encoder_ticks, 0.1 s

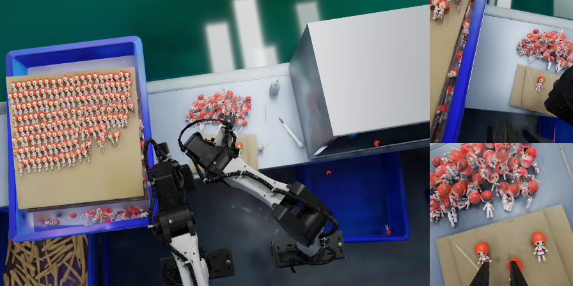R joints 44 106 70 -39 28 65, 334 43 75, 50 -18 -85, -41 -91 -5, 20. L joints 8 53 49 -46 7 -3, 265 183 195, 64 -3 -76, 11 -99 13, 0. Camera 29 110 1413, 23 -3 -97, -15 -99 0
2547,3250,2844,1608,2372,2783,20,2144,2655,2607,1521,2127,2011,0

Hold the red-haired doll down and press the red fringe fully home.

2518,3277,2901,1535,2280,2735,13,2070,2626,2534,1580,2104,1762,0
